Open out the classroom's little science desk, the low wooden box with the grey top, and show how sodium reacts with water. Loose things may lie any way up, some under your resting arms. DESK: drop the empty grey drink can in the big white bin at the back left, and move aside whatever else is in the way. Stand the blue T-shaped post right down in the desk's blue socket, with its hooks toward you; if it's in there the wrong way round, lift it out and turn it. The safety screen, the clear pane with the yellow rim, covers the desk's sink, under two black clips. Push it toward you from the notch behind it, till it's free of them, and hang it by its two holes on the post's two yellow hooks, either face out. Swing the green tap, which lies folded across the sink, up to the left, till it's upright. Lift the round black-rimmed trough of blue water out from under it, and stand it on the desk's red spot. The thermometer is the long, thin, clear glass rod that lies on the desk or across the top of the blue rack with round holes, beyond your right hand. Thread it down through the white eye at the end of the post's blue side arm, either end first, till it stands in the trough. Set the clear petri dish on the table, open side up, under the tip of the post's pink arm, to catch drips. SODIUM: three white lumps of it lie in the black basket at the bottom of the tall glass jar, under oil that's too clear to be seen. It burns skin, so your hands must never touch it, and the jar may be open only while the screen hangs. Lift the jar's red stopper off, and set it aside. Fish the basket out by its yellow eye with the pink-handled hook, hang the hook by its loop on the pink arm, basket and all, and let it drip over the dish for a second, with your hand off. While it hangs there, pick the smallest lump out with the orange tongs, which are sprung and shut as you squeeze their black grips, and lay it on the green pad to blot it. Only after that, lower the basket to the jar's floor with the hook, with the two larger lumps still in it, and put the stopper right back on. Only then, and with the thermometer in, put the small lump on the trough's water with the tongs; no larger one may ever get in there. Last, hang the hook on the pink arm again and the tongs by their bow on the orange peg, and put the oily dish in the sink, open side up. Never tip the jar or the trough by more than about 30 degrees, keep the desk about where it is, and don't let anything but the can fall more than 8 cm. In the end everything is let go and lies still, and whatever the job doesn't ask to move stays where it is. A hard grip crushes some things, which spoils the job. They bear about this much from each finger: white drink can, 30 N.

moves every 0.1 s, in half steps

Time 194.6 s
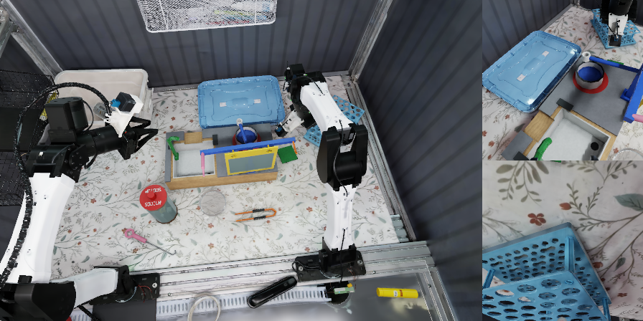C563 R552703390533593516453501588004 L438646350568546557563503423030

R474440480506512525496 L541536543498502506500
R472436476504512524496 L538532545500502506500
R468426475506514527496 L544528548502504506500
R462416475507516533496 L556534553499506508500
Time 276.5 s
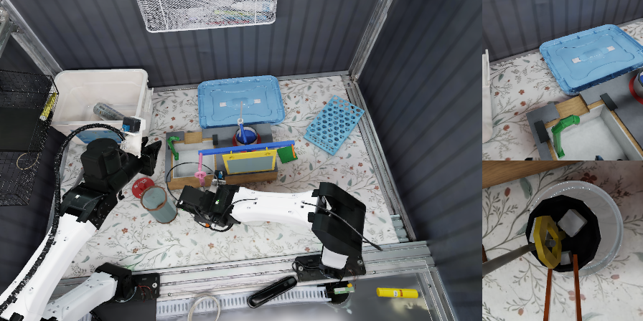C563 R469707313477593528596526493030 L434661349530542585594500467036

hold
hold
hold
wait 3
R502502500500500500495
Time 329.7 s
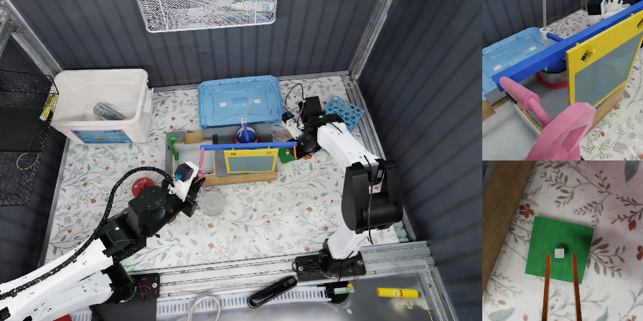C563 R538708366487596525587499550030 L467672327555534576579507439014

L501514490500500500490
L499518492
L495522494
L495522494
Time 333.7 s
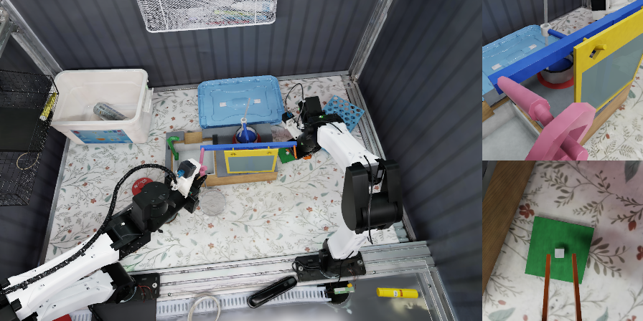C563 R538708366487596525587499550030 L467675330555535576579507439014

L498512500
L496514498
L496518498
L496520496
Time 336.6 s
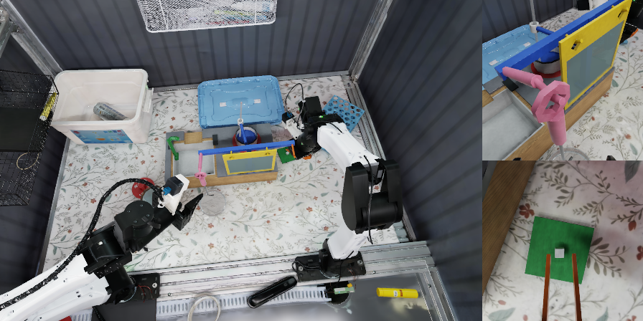C563 R538708366487596525587499550030 L461672318558535574577506437050

L421546482461500509500
L418546495457500505500
L446532494466504501500
L454520492470508500500
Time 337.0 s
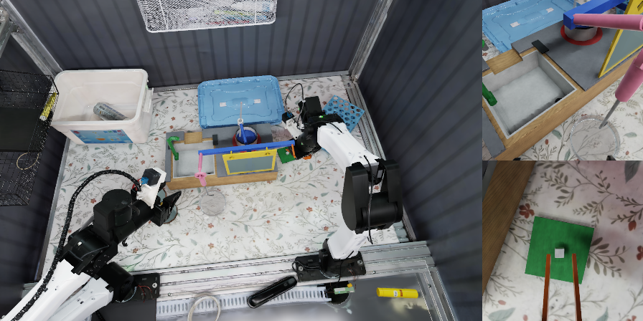C563 R538708366487596525587499550030 L446677321550547573583498444050

L456514494472508500500
L452510502476504500500
L447512506476502500500
L448516504474504502500
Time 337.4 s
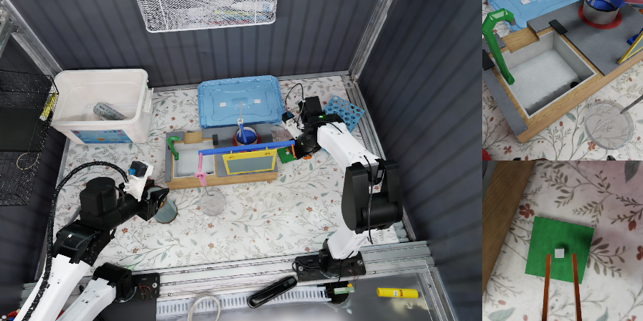C563 R538708366487596525587499550030 L435680324547556568585490449050

L447514506476502502500
L447514508478500502500
L447514508480500502500
L439514513480498502500
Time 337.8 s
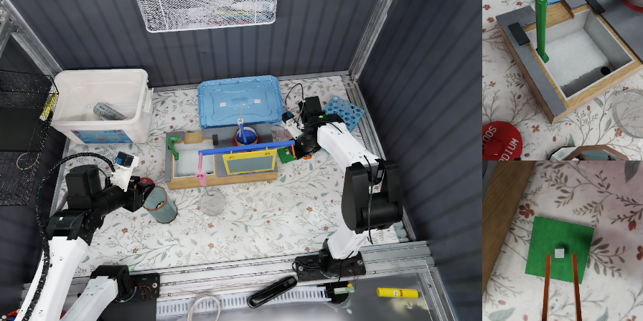C563 R538708366487596525587499550030 L423684329541565564589486457050

L459504507486502501500
L462514503488504505500
L460526501489504509500
L443536507489502513500
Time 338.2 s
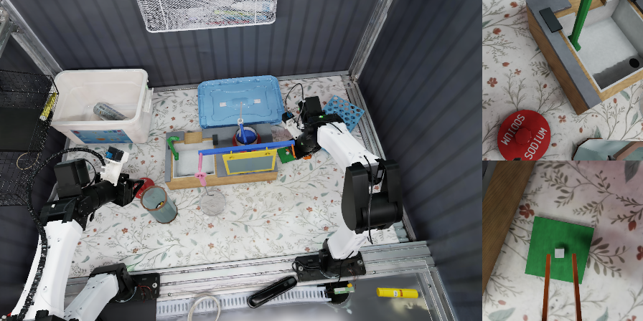C563 R538708366487596525587499550030 L414688332536570562591488461050

L453528506491502511500
L462534501497506516500
L468536499505510518500
L468544497504508520500
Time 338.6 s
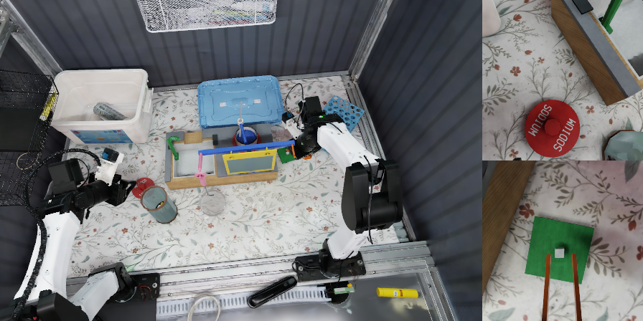C563 R538708366487596525587499550030 L407694334531573561592494460050

L472552494501506516500
L483544489499506512500
L489536487497504508500
L495532484496502506500
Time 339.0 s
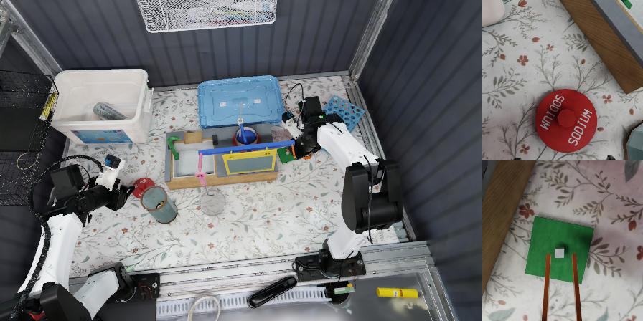C563 R538708366487596525587499550030 L404700333528574561591500458050

L497528482494500504500
L497526482494500502500
L497524482494500502500
L499524482494500502500
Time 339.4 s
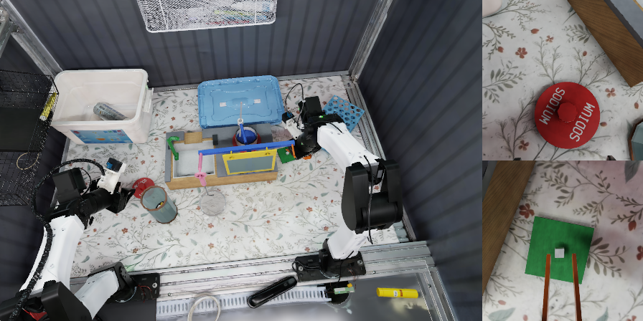C563 R538708366487596525587499550030 L403703332527575561591501458050

L502524480492500499500
L501520482492500499500
L501514484494498500500
L501512486
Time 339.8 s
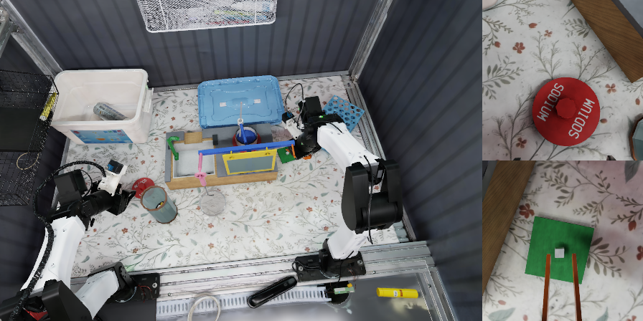C563 R538708366487596525587499550030 L403705331527575560591501458050

L501510486494500500500
L501508488
L501506488
L503506488
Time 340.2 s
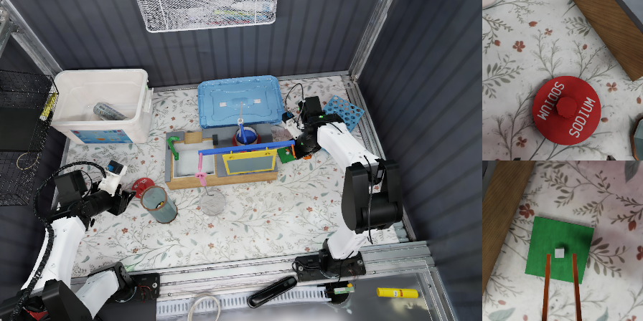C563 R538708366487596525587499550030 L403705331527575560591501458050

L503506488494500500500
L503506490
L503504492
L502502496
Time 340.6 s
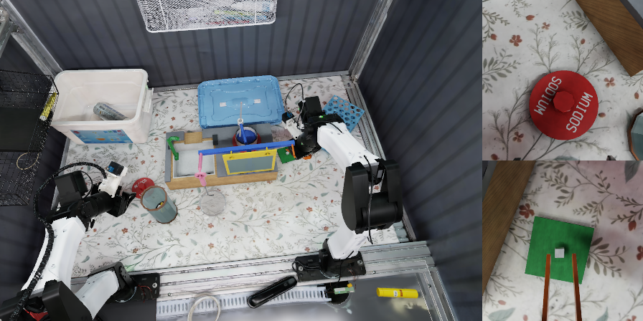C563 R538708366487596525587499550030 L403706330527577558591500458050

hold
hold
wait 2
L500510524506498500500
L500520546512494503500
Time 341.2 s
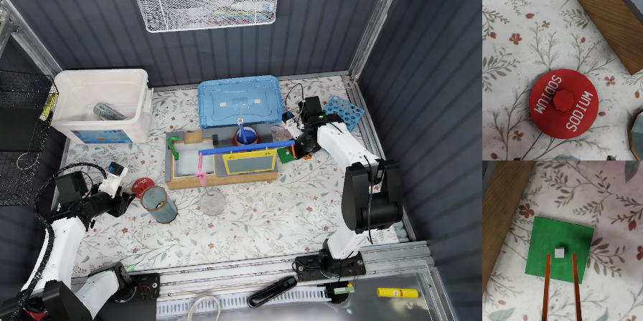C563 R538708366487596525587499550030 L403707330526577558591500458050

L504532552510494501500
L508534553508496501500
L504526548508496499500
L504520545508496499500
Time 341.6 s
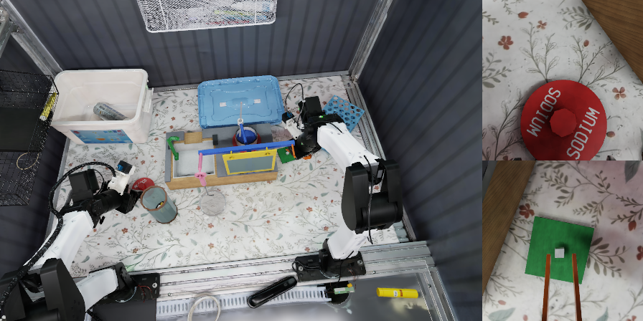C563 R538708366487596525587499550030 L405713334527577558591500458050

L503518538506496498500
L505518537506496500500
L505518535506496500500
L503516532506496498500
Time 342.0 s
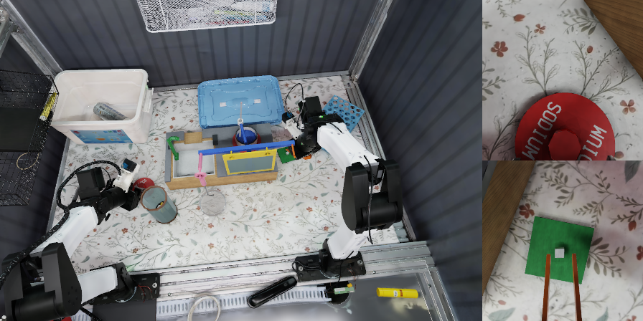C563 R538708366487596525587499550030 L407718338527577558591500458050

L502512528506494498500
L502510524504496498500
L505510518
L505514516
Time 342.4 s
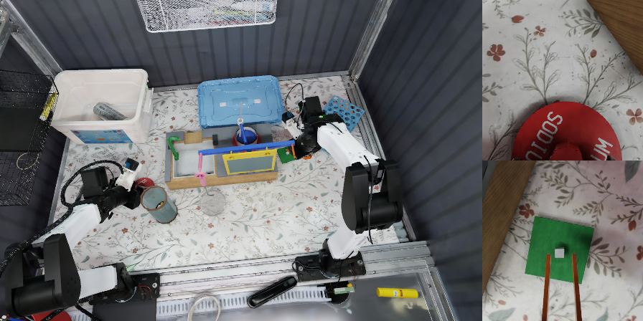C563 R538708366487596525587499550030 L407720340527577558591500458050

L505514514500498498500
L505512512
L503506512
L501500514
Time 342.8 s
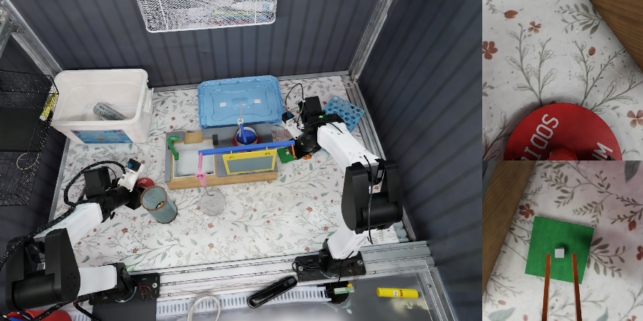C563 R538708366487596525587499550030 L408722340527577557591500458050

L499500512
L499500512
L499502510
L501500510
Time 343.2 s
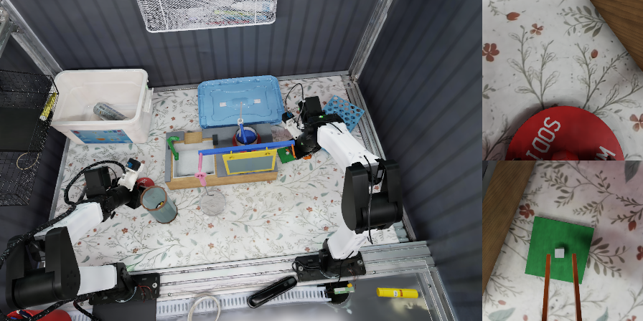C563 R538708366487596525587499550030 L408722341527577558591500458050

L501498508
L500498504
L500498502500500500495
L498498502500500500495
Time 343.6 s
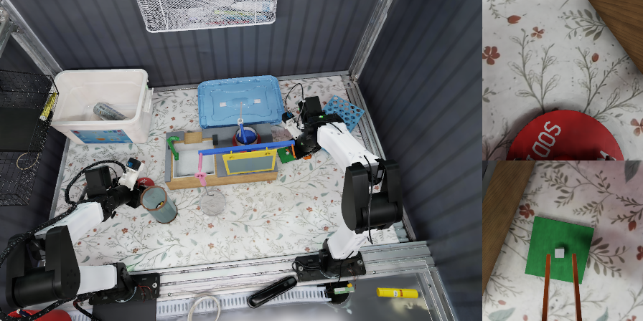C563 R538708366487596525587499550030 L408722341527577558591500459047

L498498502500500500490
L498498502500500500490
L500498502500500500490
L500498502500500500490
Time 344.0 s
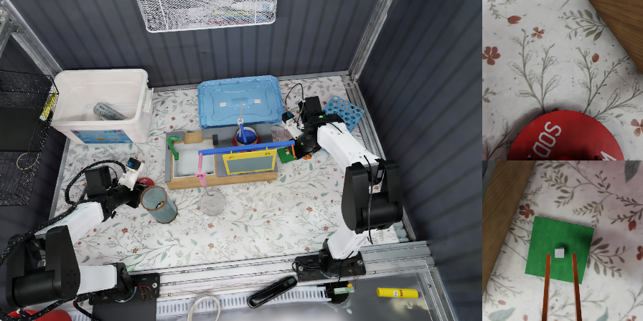C563 R538708366487596525587499550030 L408722341527577559591500459033

L500498500500500500490
L500498500500500500490
L500498500500500500490
L500498500500500500490
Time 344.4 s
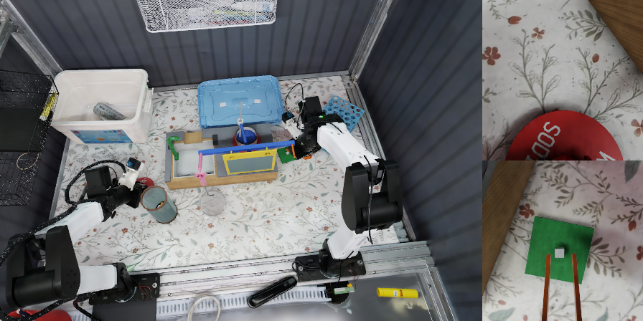C563 R538708366487596525587499550030 L408722341527577559591500459022

L500498500500500500490
L500500500500500500495
L500500500500500500495
L500500500500500500495
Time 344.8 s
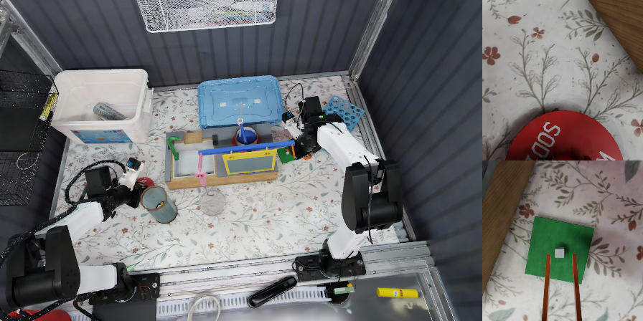C563 R538708366487596525587499550030 L408722341527577559591500459022

L500500500500500500505
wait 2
L503492488494502498500
L506484478488502497500
L512460471487506493500
L517438467489510491500
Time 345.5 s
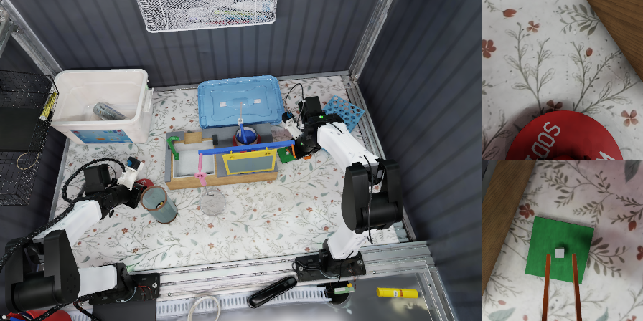C563 R538708366487596525587499550030 L409719340528579554591496459022

L517420467491516485500
L519416461491520481500
L518414455488522477500
L520408449488522475500
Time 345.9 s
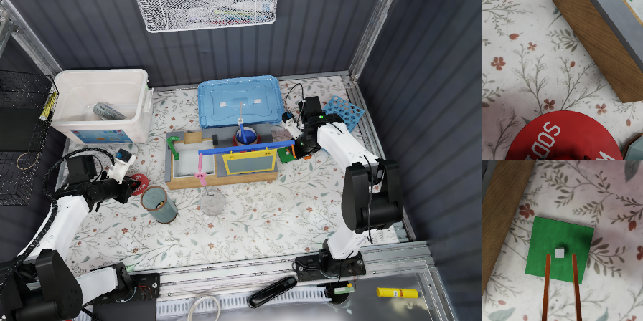C563 R538708366487596525587499550030 L408705338535579551589490455022

L520404451488520475500
L520404449490516477500
L531408442491508483500
L535410435495500490500
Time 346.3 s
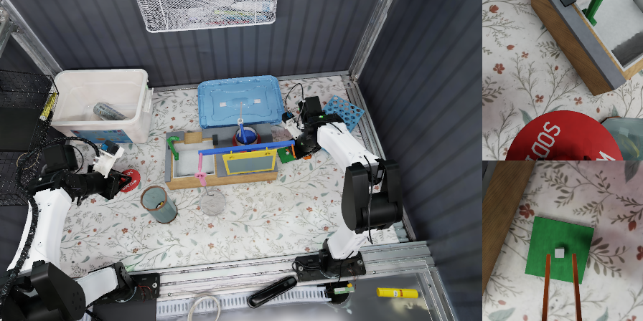C563 R538708366487596525587499550030 L408689334541578548586484452022

L550426430500490500500
L554444432505480506500
L555474436505478512500
L543502443501472512500
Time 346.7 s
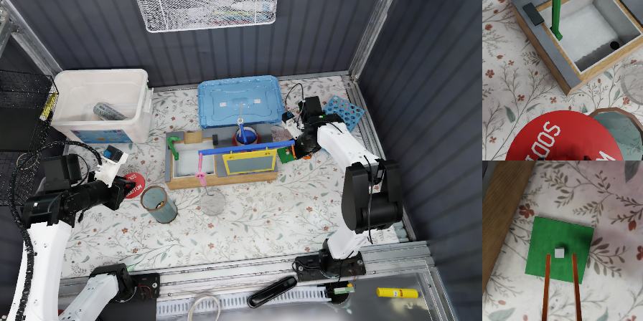C563 R538708366487596525587499550030 L418677324536575555588492453022

L530522454497472512500
L517524467497472510500
L501518484499474508500
L499512492502482506500
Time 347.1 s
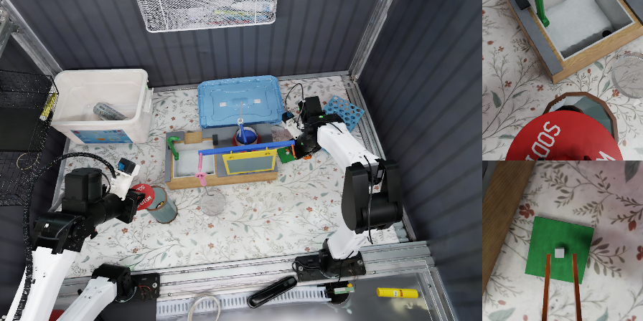C563 R538708366487596525587499550030 L424679317528577557591496459022

L502510494502488504500
L509510493504496504500
L511508493
L508508495504500502500
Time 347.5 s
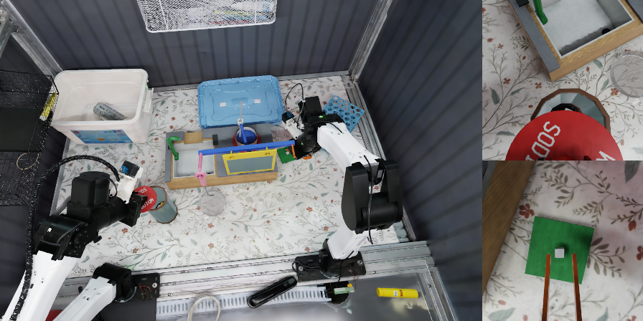C563 R538708366487596525587499550030 L426679316527577557592498460022

L508508497
L510508495504502502500
L508508495
L504508498
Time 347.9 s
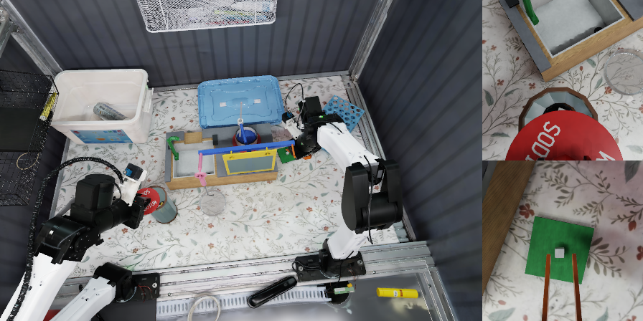C563 R538708366487596525587499550030 L428679314528577557591499458022

L498508502
L498508504
L498508504
L498508504
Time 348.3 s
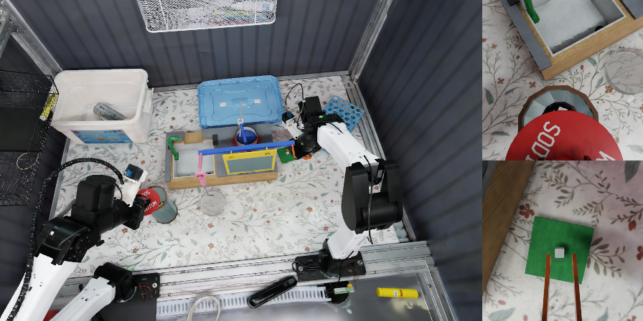C563 R538708366487596525587499550030 L428680314527577557591499458022

L500504504
L502498506
L502494506
L502496504
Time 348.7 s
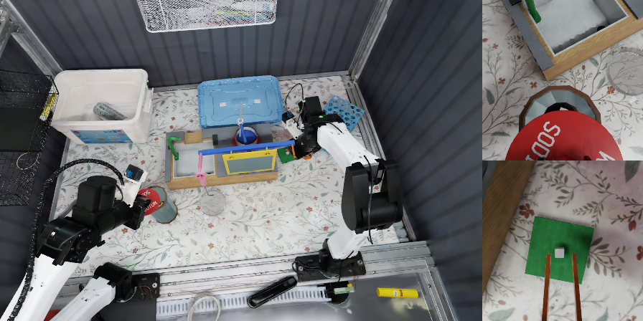C563 R538708366487596525587499550030 L428681314527577558591500459022

hold
hold
hold
hold
L505500514502500498500
